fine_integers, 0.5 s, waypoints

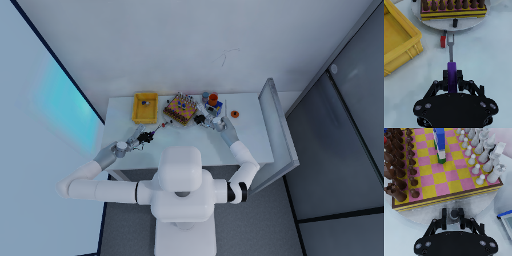R 601 -78 57, 57 54 -62, 69 -72 2, 21. L 439 235 105, 67 -52 -53, -62 -79 0, 16. Camera -175 -29 1339, 47 -1 -88, 0 -100 1
60100,-7758,5695,-23860,-9779,-11707,2052,43888,23471,10528,23666,-8207,13086,1577

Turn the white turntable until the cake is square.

55493,-1535,5571,-25608,-6658,-12500,1974,43890,23470,10529,23660,-8195,13090,44
